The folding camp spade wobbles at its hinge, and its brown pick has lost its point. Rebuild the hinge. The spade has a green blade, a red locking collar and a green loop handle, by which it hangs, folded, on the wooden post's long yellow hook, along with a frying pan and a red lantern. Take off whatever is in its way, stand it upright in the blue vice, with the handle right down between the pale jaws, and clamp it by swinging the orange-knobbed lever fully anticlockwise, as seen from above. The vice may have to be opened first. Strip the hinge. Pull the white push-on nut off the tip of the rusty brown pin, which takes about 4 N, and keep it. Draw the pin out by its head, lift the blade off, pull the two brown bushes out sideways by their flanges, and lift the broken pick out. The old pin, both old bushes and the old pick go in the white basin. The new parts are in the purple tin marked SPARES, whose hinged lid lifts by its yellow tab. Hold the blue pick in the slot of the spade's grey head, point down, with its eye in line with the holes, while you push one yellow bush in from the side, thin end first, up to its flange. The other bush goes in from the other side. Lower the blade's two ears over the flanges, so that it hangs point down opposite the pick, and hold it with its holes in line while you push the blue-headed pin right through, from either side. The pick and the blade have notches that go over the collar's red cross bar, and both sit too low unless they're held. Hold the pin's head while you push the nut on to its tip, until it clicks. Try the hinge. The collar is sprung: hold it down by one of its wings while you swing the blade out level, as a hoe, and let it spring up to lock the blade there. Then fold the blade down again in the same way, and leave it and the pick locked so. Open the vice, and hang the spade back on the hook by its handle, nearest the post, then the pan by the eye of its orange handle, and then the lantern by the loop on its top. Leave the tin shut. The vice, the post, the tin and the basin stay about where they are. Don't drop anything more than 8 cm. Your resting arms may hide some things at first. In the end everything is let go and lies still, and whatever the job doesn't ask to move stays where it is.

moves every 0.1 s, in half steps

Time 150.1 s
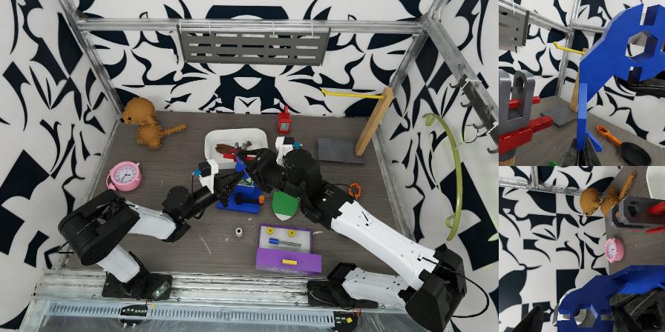C556 R493649358424524560527596495055 L494669362583480552549481415005

R500504500
R500506500 L499494499
R500506500 L499494499
R500506500 L499496499
R500506500 L499496499
R530520473493496490500 L499494499
R560536444488492481500 L499494499
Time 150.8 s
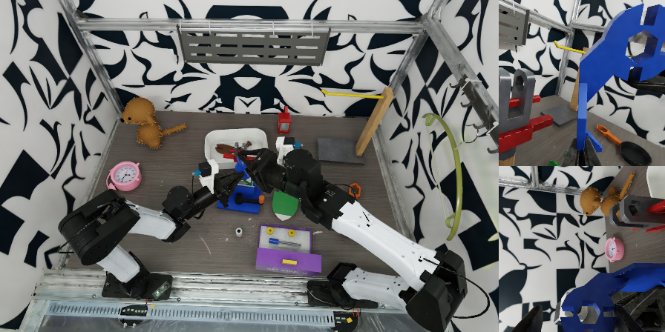C556 R495649356424525560527596495055 L494669362583480552549481415005

R577572433479484462500 L477484502498520507496
R580612436470478443500 L454474506496540514496
R572650451461476430494 L429446523501546513496
R568660453456474424494 L431430527507550510496
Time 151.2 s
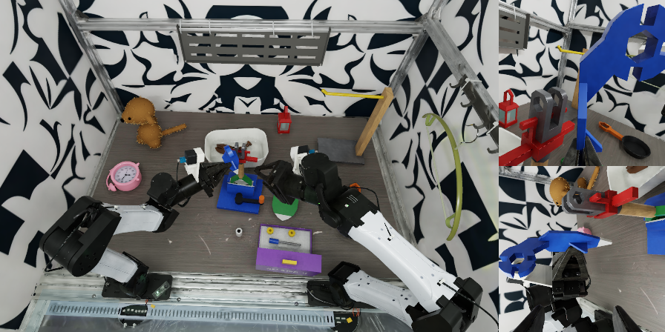C556 R506659350428546552547587488051 L483663368587482545543485411005

R570650453460474426494 L446444535508558515496
R573636453461474427500 L452462543509560519496
R575632454463476429495 L467498565507564523496
R576628456463476429500 L479526581506564527496
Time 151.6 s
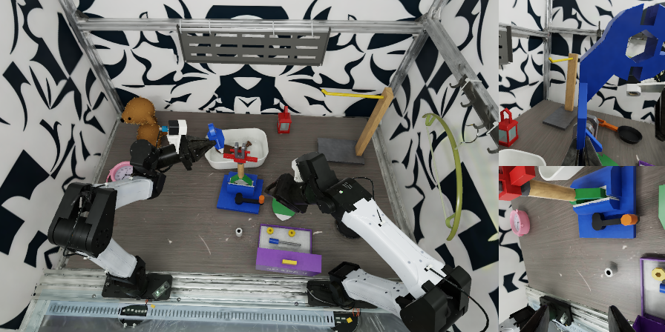C556 R514675346441572537571567482046 L474654378595484525525494403005

R577626457463476429500 L504554585506560524496
R583622460464478427500 L521566583507556523496
R584620462466480426494 L547586568506548519496
R585618463467480427494 L563602564505540517496
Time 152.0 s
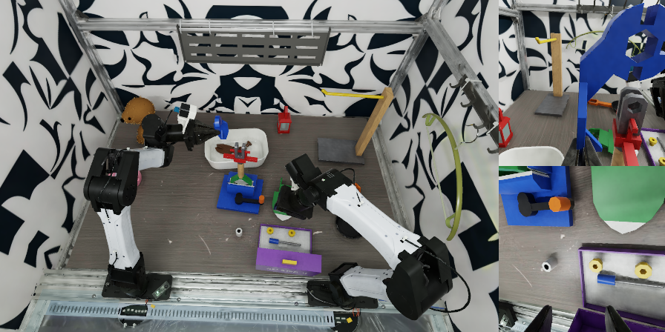C556 R524695342468593516592535482040 L477665397600494496496501400005

R580620457464480430494 L577602544501530513496
R576622450458480433500 L582596534501524510496
R562590452466486450500 L572564505498516507496
R547550460478490466500 L563536486496508504496
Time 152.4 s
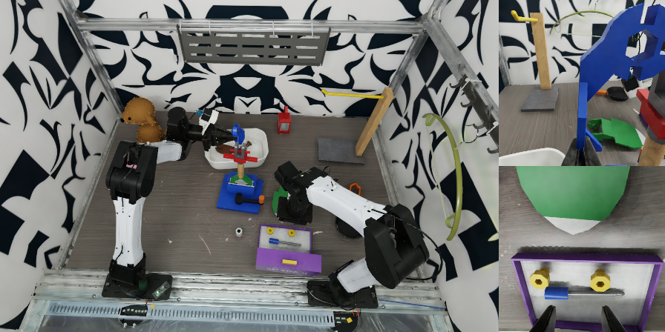C556 R530710340491600501599509485036 L488676401599498484484504401005

R537518469487494479500 L539518484494504503496
R531510472488496484500 L520510495
R528510472488498487500 L504508504494496503496
R527510470488498487500 L500506508494496503496
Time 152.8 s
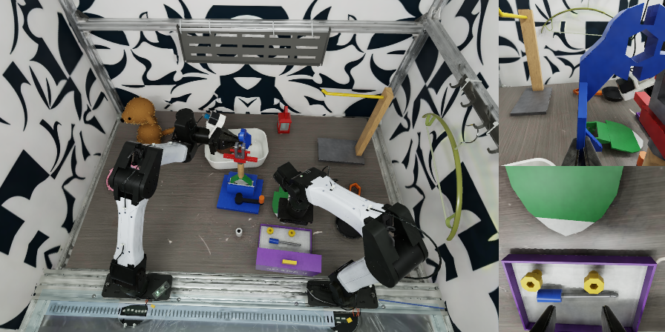C556 R532711339495600500599505487036 L493678398598499480480504402005

R524510473489498488500 L500506508494496503496
R520508477491498490500 L500502506494496503496
R511504485493500495500 L500500506
R505502493 L498496504
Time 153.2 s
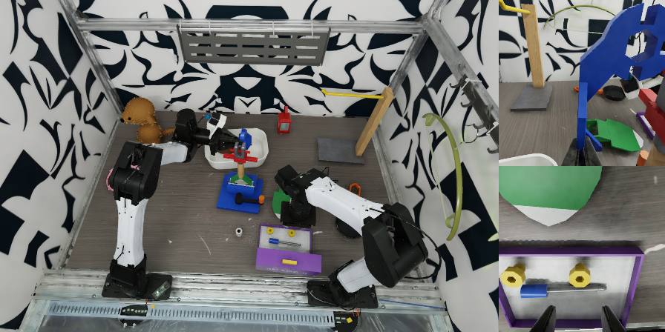C556 R534712337499600496599500488036 L494680398598500482482501402005

R500502497 L499494501
L497490500
L497490500
L497488500
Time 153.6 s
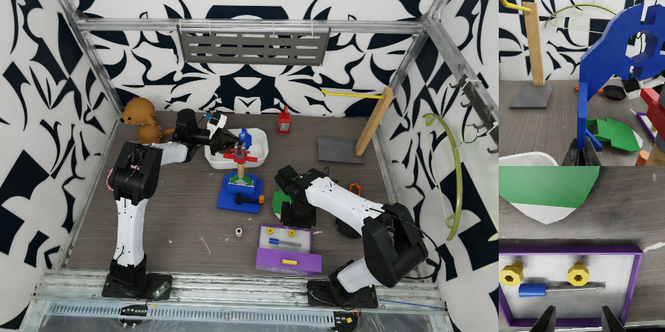C556 R535712336499600496599500488036 L494680399598500482482500402005

L499490499
L499492499
L500496500
hold
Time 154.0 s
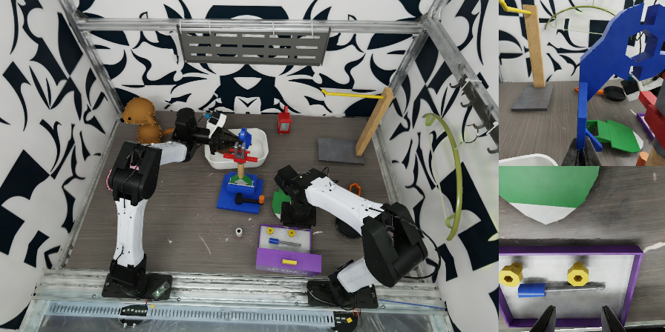C556 R535712336500600496599500488036 L493679399598500482482501402005

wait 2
R491532505504500504500 L496506496499502501496
R484562509508500506500 L492514491497502506496
R490568504506500503500 L491506490500502506496
R488552505504498502500 L492494485
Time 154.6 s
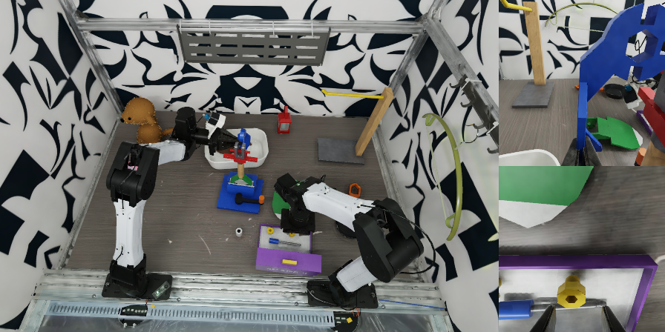C556 R535721334501600494599499489036 L492679398598502483483501402005

R488526511506500503500 L495492488
R491512508 L498496491
R494506505 L500504494
R494502503 L499506496
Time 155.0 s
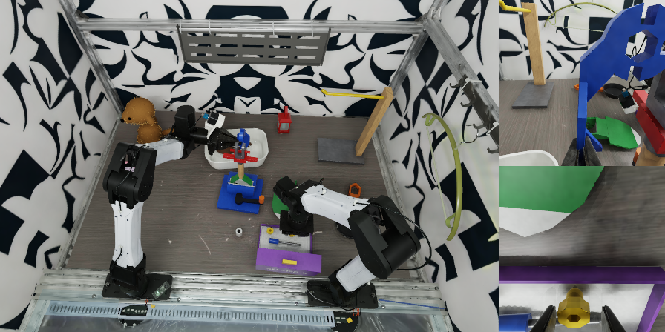C556 R535724335500600495599499489036 L492678397598502483483502402005

R496498504 L500502497
R494498503 L500502497
R496498501
R496498501
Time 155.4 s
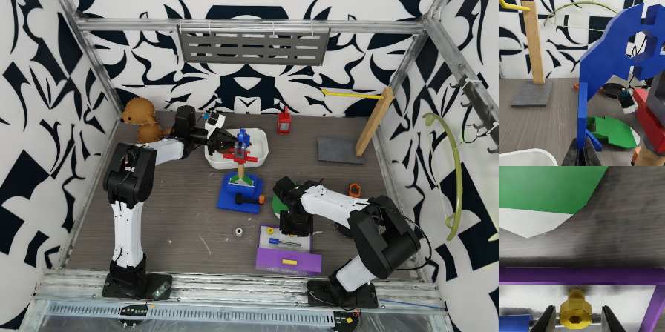C556 R534724335500600495599500489036 L492678397598503483483501402005

R497496503
R497496503
R499496501
R499496501
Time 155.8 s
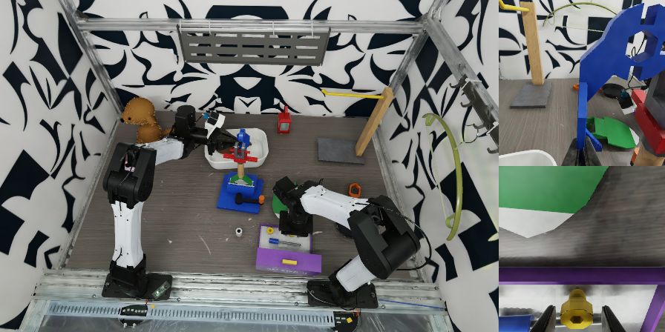C556 R534724335500600496599500488036 L492678397598502482482501402005

R500496503
R500496503
R500496503
hold
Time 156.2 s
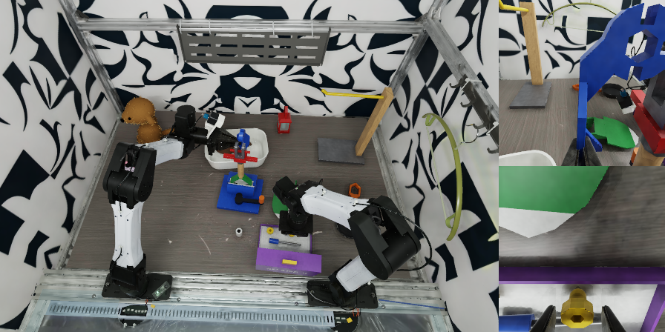C556 R534724335499600496599500488036 L492678397598502482482501402005

hold
hold
hold
R499500501499500499464 L504502499
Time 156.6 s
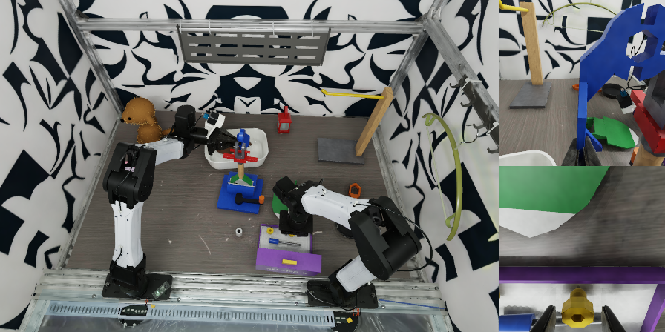C556 R534724335499600496599500488028 L492678397598502482482501402005

R499500501499500499464 L507502496
R500500500499500499479 L509504495
R499500501499500499479 L509504495
R499500501500500500479 L507504496
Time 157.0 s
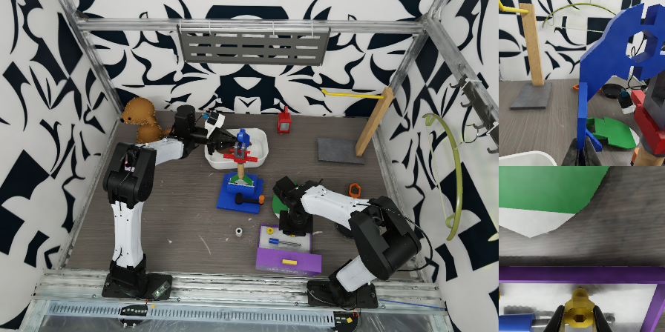C556 R534724335499600496599500488021 L492678397598502482482502402005

L506506497
R503468494496496498490 L506506497
R508434490494494497490 L506506497
R491412514511482512490 L506508497
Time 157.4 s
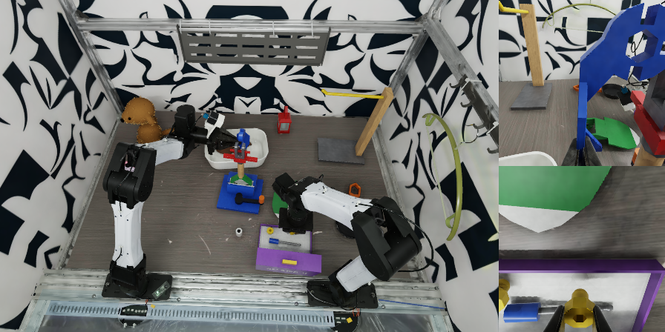C556 R533718336499600496599500489021 L492677397598502482482502402005

R478406533528470526490 L506508497
R470412541541458533490 L504508496
R462416550548452538490 L503508497
R457416557550448541490 L501508499
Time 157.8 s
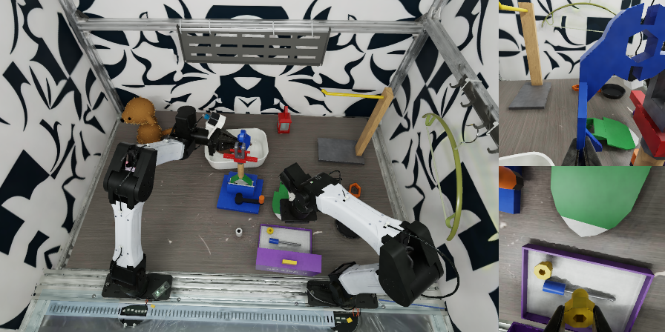C556 R530705341484598514598515508021 L493678396598502482481501402005

R450412564556446544490
R447410567560446546490
R443406565561446547490
R444406564564446547490
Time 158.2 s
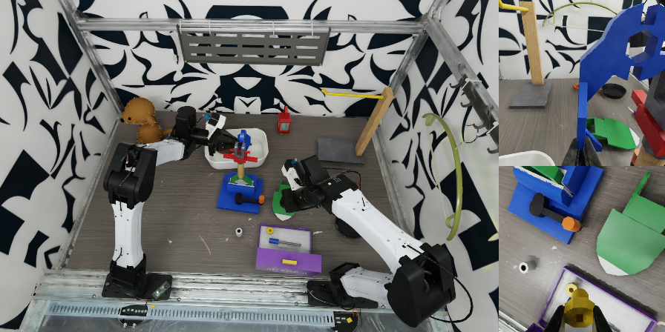C556 R526694349462588529591528532021 L493678397598502482482501402005

R444408561564444547490
R445410558567444547490
R443410556568442549490
R445408552572442551490
